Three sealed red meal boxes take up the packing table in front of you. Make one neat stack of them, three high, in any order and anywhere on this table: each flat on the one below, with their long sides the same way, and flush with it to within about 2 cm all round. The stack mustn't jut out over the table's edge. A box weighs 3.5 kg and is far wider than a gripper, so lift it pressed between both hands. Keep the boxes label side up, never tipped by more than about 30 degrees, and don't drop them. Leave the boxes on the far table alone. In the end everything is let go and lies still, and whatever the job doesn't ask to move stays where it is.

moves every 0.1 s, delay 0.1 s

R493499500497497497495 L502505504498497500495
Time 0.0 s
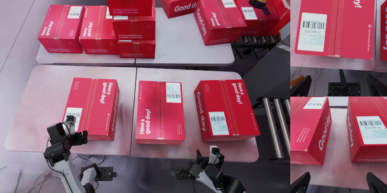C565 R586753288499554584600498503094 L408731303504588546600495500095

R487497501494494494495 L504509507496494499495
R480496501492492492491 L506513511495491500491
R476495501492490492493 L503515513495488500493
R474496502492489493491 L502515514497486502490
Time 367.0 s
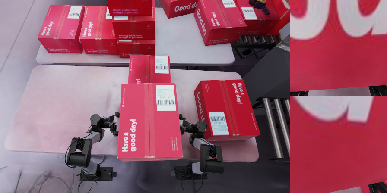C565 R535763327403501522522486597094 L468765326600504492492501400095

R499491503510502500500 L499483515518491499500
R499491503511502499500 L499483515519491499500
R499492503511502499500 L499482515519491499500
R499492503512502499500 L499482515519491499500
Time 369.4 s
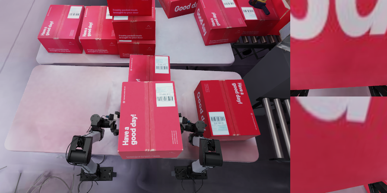C565 R535765329403500522522496597094 L468767328600503494495492400095

R498506505491503502500 L494499523497488499500
R498508506489503502500 L494501524496487499500
R498510506487503502500 L494502524494486498500
R499510505487503502500 L494503523495486498500
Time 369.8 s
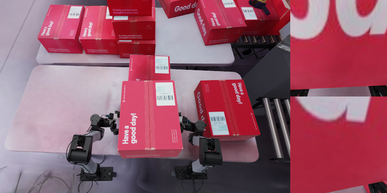C565 R535765330403500522522497597094 L468766329600503495495491401095

R499511504488504501500 L494503522496487499500
R499510504489504501500 L494503521496487499500
R499510503489504501500 L494503521496487499500
R499509503490504501500 L495503521496487499500
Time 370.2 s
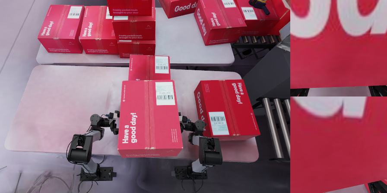C565 R535765331402500522522500598094 L467766330600503495495490401095

R500509503491504501500 L495502521497487499500
R500509503491504501500 L495502520497487499500
R500509503491504501500 L495502520497487499500
R500509505490505501500 L495503523494486498500
R501510506489506502500 L495504525492485498500
R501511507487507502500 L496505527490484498500
R502511508487508502500 L496506529489483498500
R502512508487509502500 L496507530489483498500
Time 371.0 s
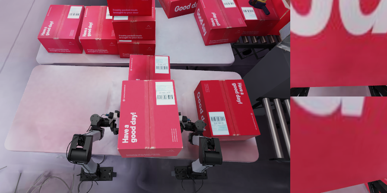C565 R535765331403500523523502597094 L467766330600503495496488401095

R502512509487509502500 L496507531489482498500
R501512507488508502487 L496506531491482498487
R500512506489507502487 L496505530493481498487
R499512505490506502483 L495505530495481498482
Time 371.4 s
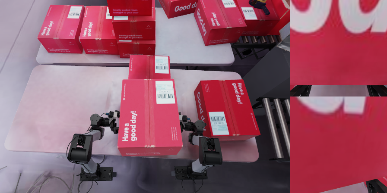C565 R535765332403500525525505597086 L467766331600502497497485401087

R498511502492505501490 L495504529498482499489
R497510500494504501484 L495503528499483499484
R497508498496502500489 L495502526501484499489
R496507498496502500484 L496500526502484499483
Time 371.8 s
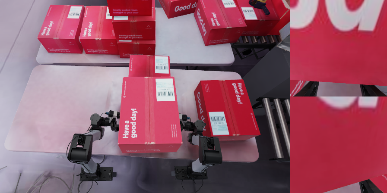C565 R535766333404500527527508596065 L467767333600502500500482402066

R496507496497501500489 L496499525503485499489
R496505496498501500484 L496499525504485499484
R496504495500500500490 L496498524506486499489
R496503495501500500484 L496497524507486499483
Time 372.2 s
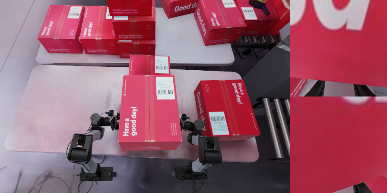C565 R535767334404500528528511596044 L467767334600502502502481402045

R496502494502499500489 L496496523508487499489
R496502494502499500484 L496495523508487499483
R496501493503498500490 L496495522509487499489
R496501493503498500484 L497494522509487499483
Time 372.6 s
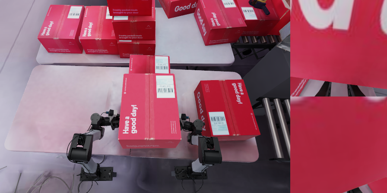C565 R534767334404501528528512595024 L467767334600502503503481402025

R496500493504497500489 L497494521509488499489
R496500493505496500484 L497493521510488499484
R496499493506496499490 L496492520511488499489
R497498494507497499500 L496492520511488499500
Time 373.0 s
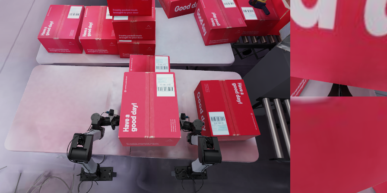C565 R533768334404501528527516595001 L468767335600502504505480402001

R498496492509496499500 L496491518512490500500
R498495492510496499500 L496490517513490500500
R498494492511496499500 L496490517513490500500
R498494492512496499500 L496489516514490500500
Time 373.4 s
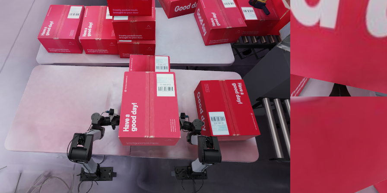C565 R533768335404501528528519594000 L468768336600503505506478403000

R498494492512496499500 L496489516514490500500
R498493492512496499500 L496489516514490500500
R498493492512496499500 L496489516514490500500
R498492493517496498500 L496488517518490500500
R498491494521495498500 L496488517523491501500
R498490496526494497500 L496487518527491502500
R498489497530494497500 L497486518530491502500
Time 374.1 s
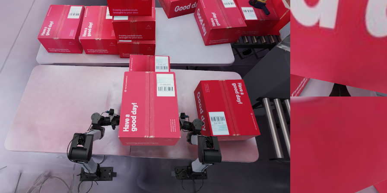C565 R533768335404501527527518595000 L468768336600503506506480402000

R499489497532494496500 L497486517531492502500
R500489497533495496500 L497487516532492503500
R500489496533495496500 L498487515533493503500
R500490496532495497500 L498487515533493503500
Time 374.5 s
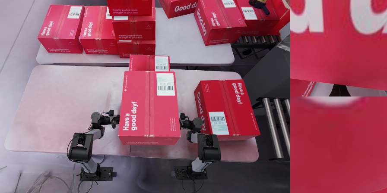C565 R533767336403500524524503597000 L467767337600503507507494400000

R500492496531495497514 L498488515531493502514
R500492496531495497507 L498488514530494502507
R499491496530495497513 L498487513529494502513
R499489497531496497506 L499484509529496502506
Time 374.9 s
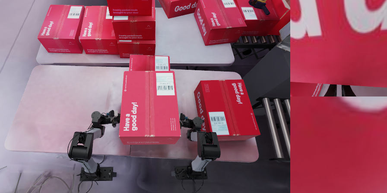C565 R533768336402500521521493598009 L467768339599504509509505401009

R499489496530496497517 L499484510528496502518
R498489496531496497512 L499484509528496502513
R498488496532495498518 L499483510529496501519
R498487496533495498512 L499482510530496501512
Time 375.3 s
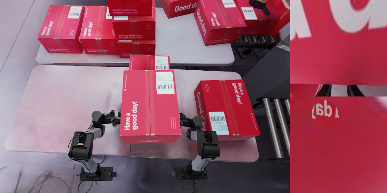C565 R533769336402500519519491598028 L468768339599505509509509401029

R498486495533495498518 L499481510531497501518
R498484493534495498512 L499479510532497501512
R498483492534495498518 L499477510533497501519
R498483493535494498512 L499477510534496501513
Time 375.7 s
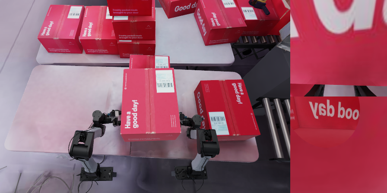C565 R533770337402500518518490598051 L468770340599505509508509401051

R497482492536494498518 L499476510534496501518
R497482493536495498512 L499476509535496501512
R497481492537495498518 L499476509535497501519
R497481493537496499512 L499475510536497501513
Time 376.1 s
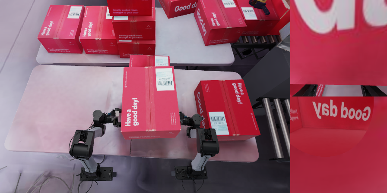C565 R533770338401500516516490598074 L469770341600505508508509401073

R496481493538496499518 L499475510537497501518
R496481493539496499512 L499474510537496501512
R497480493539496499507 L498474509537496501507
R497480492539496499500 L498473508537496501500
